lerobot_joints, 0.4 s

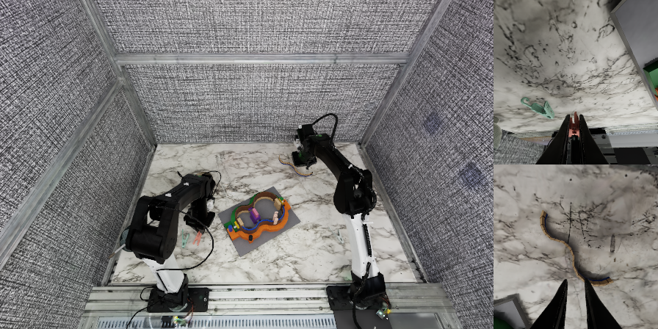R joints 13 141 129 -58 2 3, 545 -182 72, 34 5 -94, 15 -99 0, 22. L joints -13 100 63 -68 -1 2, 229 253 49, -25 7 -96, -28 -96 0, 12. Camera -127 75 880, 64 -1 -77, -1 -100 0
{"right_j1.pos": 12.7, "right_j2.pos": 141.1, "right_j3.pos": 129.3, "right_j4.pos": -58.1, "right_j5.pos": 1.8, "right_j6.pos": 3.4, "right_grip.pos": 24, "left_j1.pos": -13.3, "left_j2.pos": 100.2, "left_j3.pos": 62.9, "left_j4.pos": -67.9, "left_j5.pos": -0.8, "left_j6.pos": 2.4, "left_grip.pos": 13}

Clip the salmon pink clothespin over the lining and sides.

{"right_j1.pos": 12.7, "right_j2.pos": 141.1, "right_j3.pos": 129.3, "right_j4.pos": -58.1, "right_j5.pos": 1.8, "right_j6.pos": 3.4, "right_grip.pos": 24, "left_j1.pos": -13.1, "left_j2.pos": 93.4, "left_j3.pos": 62.6, "left_j4.pos": -66.7, "left_j5.pos": 6.6, "left_j6.pos": 6.6, "left_grip.pos": 0}
